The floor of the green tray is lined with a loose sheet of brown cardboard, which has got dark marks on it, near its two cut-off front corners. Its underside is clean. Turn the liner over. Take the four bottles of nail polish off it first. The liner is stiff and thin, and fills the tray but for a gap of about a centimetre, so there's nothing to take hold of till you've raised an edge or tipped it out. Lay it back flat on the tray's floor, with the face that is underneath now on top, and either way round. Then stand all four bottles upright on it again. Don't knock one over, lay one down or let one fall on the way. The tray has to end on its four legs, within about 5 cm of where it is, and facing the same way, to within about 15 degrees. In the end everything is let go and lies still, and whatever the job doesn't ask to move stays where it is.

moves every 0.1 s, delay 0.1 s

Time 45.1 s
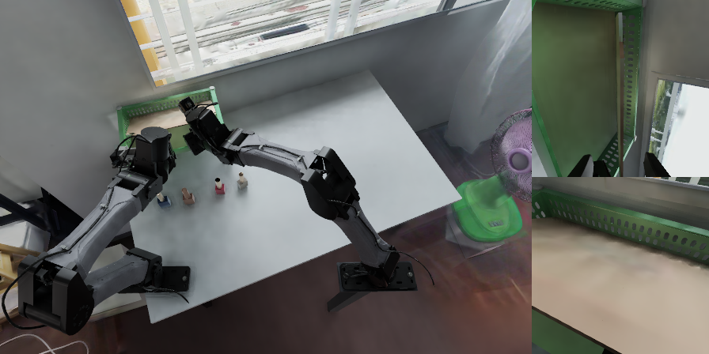C562 R446695397445555563575500566000 L427682383478546586486411544041

R500496498 L495506527
R501491495 L494501526
R502487492 L495498527503501498500
R504482487 L498496524503502499488
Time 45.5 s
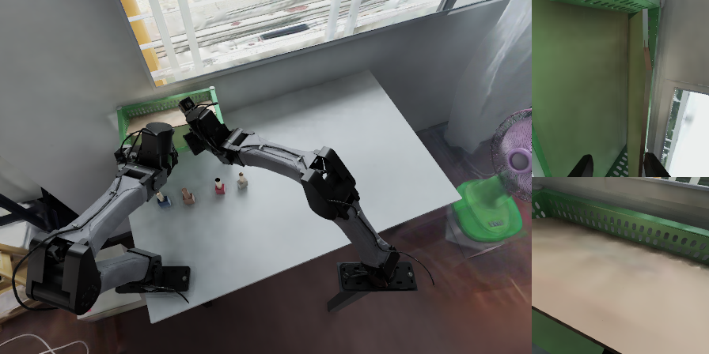C562 R446695397445555563575500566000 L426687388476549584485413547041

R506477484 L499495521503503500488
R509470479 L500492516503503500480
R512462474 L500492512501503500486
R515451470 L500493510501502500477
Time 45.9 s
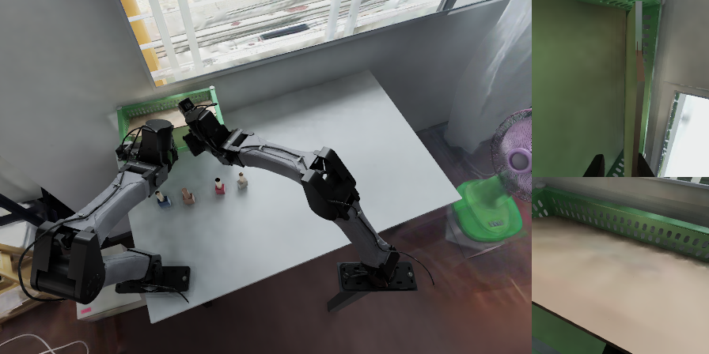C562 R445694395444555562574500567000 L425688392476548584484412545020

R517445469 L501493510500502500484
R524451469501503501500 L501480505502503504500
R531460469500503501500 L501470498503503508500
R531473474500503499500 L500466496504503509500
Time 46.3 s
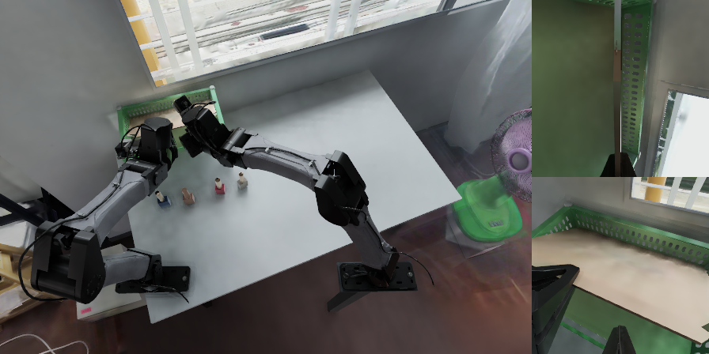C562 R447683387443554562573500568000 L425686393477547585485412544004

R530478476499503499500 L500454491507503511500
R529480476500503499500 L501447487509502513497
R531481474499503499500 L502446485508502514497
R532478473500503500514 L502447483508501516497
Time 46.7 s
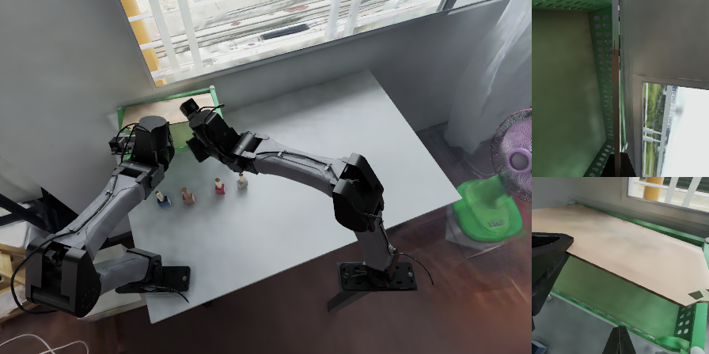C562 R454680380444555562574500568000 L427674389476537590495407537003

R532476474500503501506 L502449482507501517498
R533479475500503501500 L502450480507500518498
R526482481500503501500 L499462485505499514498
R527488482500503501507 L498461484506499514498
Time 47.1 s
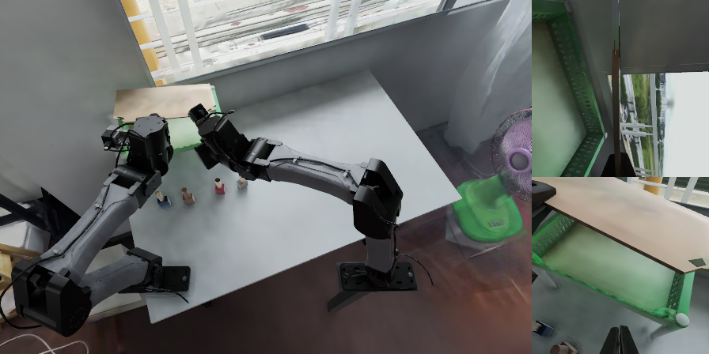C562 R460676375443555562574500568003 L429662385475526593507405529003

R529493482500503500507 L499459483506499514498
R533496480500503500505 L502452480507500516498
R535496480502503502511 L500460485500503531498
R537499482502503504511 L496473490491504547498
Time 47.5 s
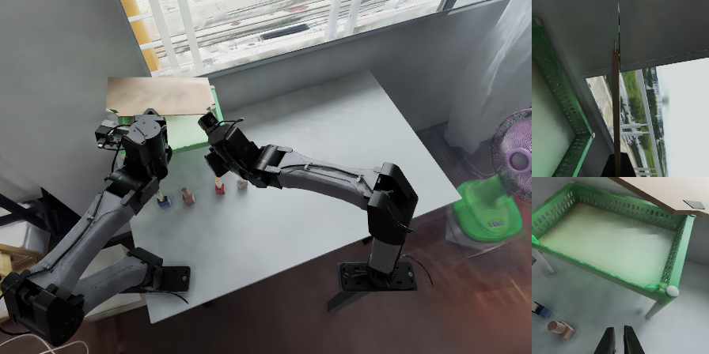C562 R467680370446558561574499567012 L431651381474517595520405522003

R538504484503503505515 L495487495483505561498
R535507486503503506510 L497490497479507567498
R532509488504503507513 L499490497478508570498
R530509489505504508508 L499490498477509571498
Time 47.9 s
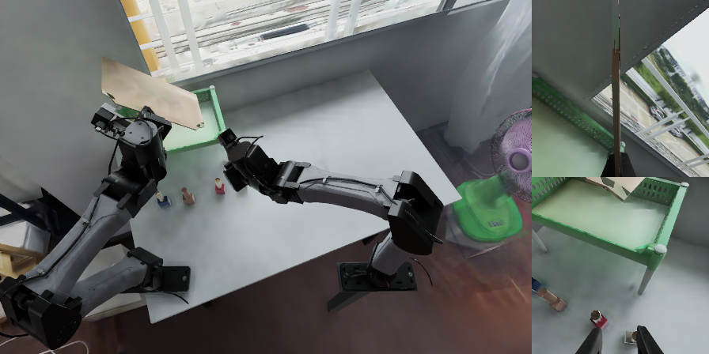C562 R478688364446559561574498567031 L431650380472514595567432530003

R526510488507505510509 L499490498477509572498
R523511488508506511505 L499490498477510572498
R518511487510507512500 L499490498477510572498
R515511488511508513500 L499490498477509572498
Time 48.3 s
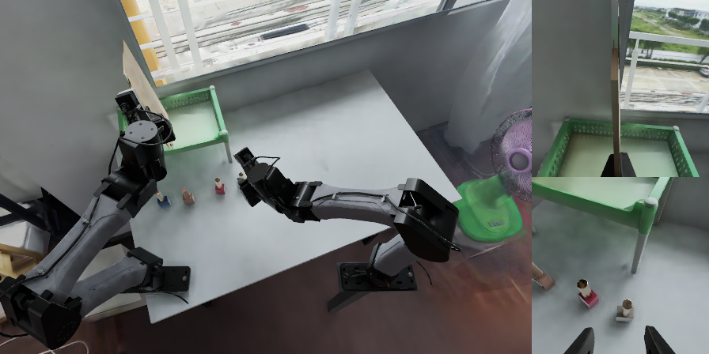C562 R486700359447556563575497566041 L432651380472514595596496529003

R512511491512510515500 L499490498477510572498
R509513494512511516500 L499490498477509572498
R502518503510510514500 L499490498477509572498
R498521511509509513500 L499490498477510572498
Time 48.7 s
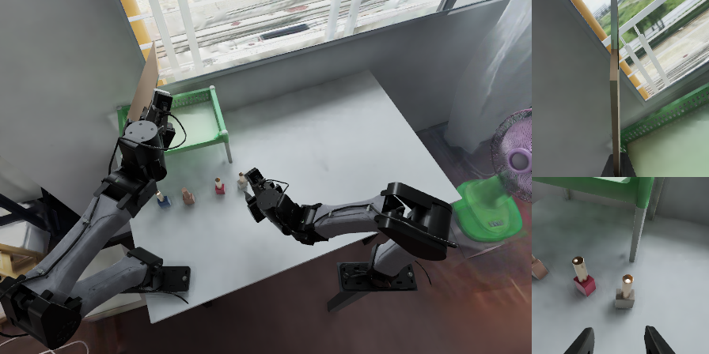C562 R490710355447547570578495562041 L431653379472514595577563513003

R490513522507508512500 L505499505478509555498
R485507528506506511500 L510509512480507537498
R489494523505505510500 L515518518480505524498
R490483516505503509500 L516524519480504517498
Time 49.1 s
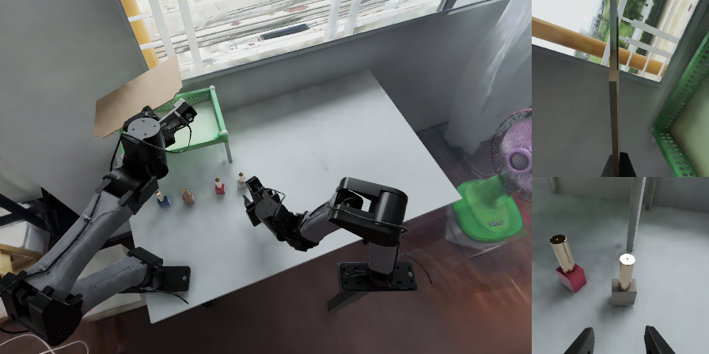C562 R488722359449543575581496558041 L431655381472518594536593493003

R492479506504501507500 L516528519480504513498
R494483503503501505500 L514525517482503511498
R496487502502501503500 L511515511488503507498
R497489502502501503500 L511515510489503506498
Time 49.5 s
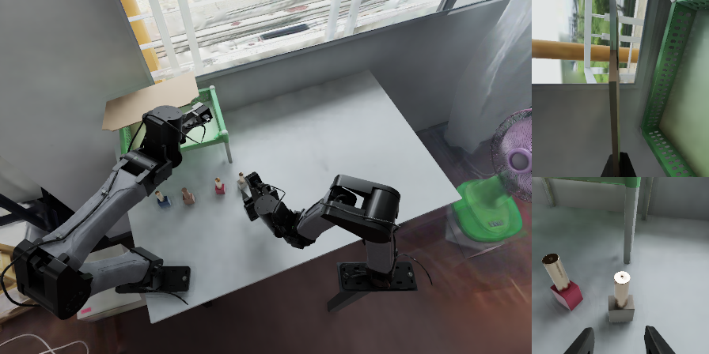C562 R487720362448538576582499557041 L436665386471532590521594474003

R498490502 L510514509490503505498
R499492501 L511515511490503504498
R500493501 L509511508493503503498
R500495501 L507510505495503502498
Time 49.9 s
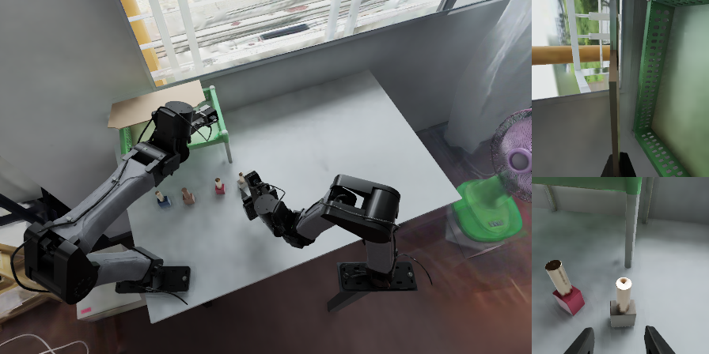C562 R486719362448537577582500557041 L437671389469538587516592465003

R500495501 L506508504497502501498
R500495501 L506510504497502501498
R500496500 L506512504497502501498
R500497500 L506512504498502501498
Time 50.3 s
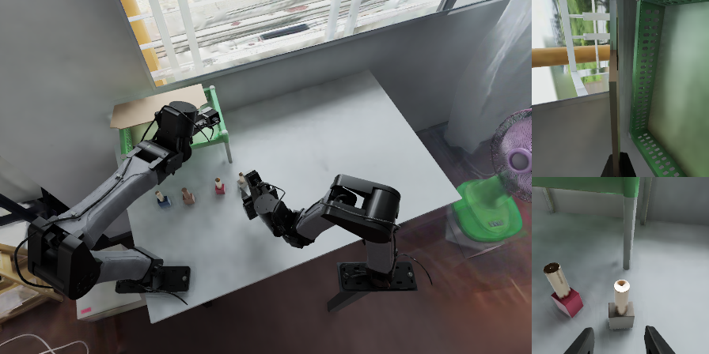C562 R486718362448536577583500556041 L438673390469540586514592463003

L505513504498502500498
L505515505498502500498
L505513504
L505510504
